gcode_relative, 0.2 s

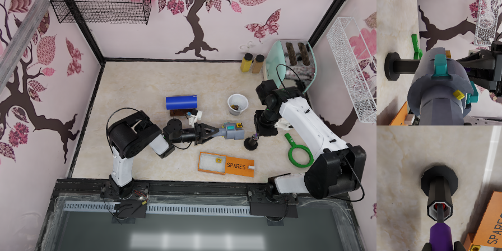R 225 -246 143, 1 0 -100, -100 -3 -1, 18. L 230 -68 117, 15 -99 -6, -2 -6 100, 34. Camera -130 20 875, 46 3 -89, 3 -100 -2

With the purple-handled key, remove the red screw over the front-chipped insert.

T1 G91 G1 X0.8 Y0.1 Z-4.2 A0.0 B0.0 C0.0 S0.0
T2 G91 G1 X0.0 Y0.0 Z0.0 A0.0 B0.0 C0.0 S0.0
